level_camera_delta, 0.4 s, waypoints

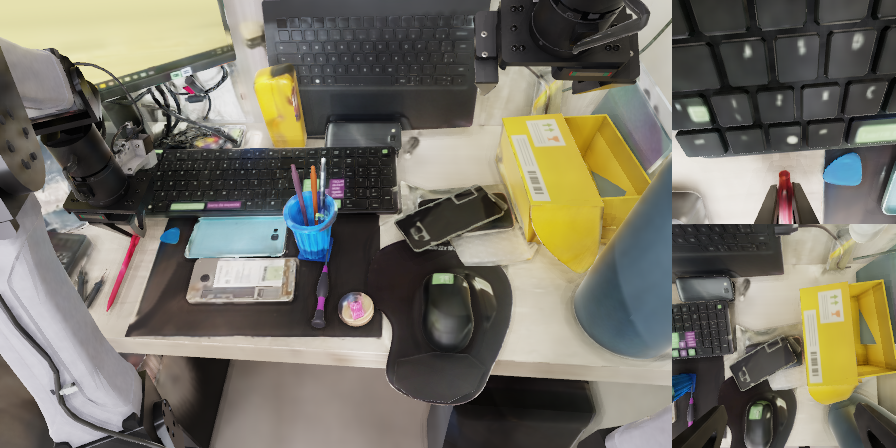R 186 282 418, 5 89 46, 100 -1 -9, 91. L -320 508 429, 1 100 6, 100 0 -9, 11. Camera 530, -4 77 64, 100 5 0

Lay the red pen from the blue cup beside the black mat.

R500500500500500500501 L503508488494499500496
